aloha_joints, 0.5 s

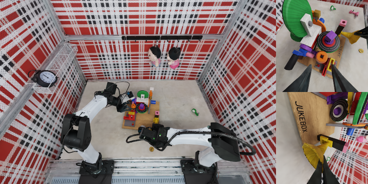R joints 71 91 52 -38 49 -18, 217 -68 110, 75 -11 -65, 64 -9 76, 3. L joints -13 94 70 -41 39 53, 343 116 168, 18 -69 -70, -97 -26 0, 52. Camera -126 56 880, 64 0 -77, -1 -100 0
[-0.226, 1.640, 1.229, -0.709, 0.673, 0.921, 0.55, 1.231, 1.583, 0.903, -0.659, 0.850, -0.307, 0.03]

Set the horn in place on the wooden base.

[-0.226, 1.640, 1.229, -0.709, 0.673, 0.921, 0.55, 1.233, 1.603, 0.871, -0.603, 0.851, -0.309, 0.00]
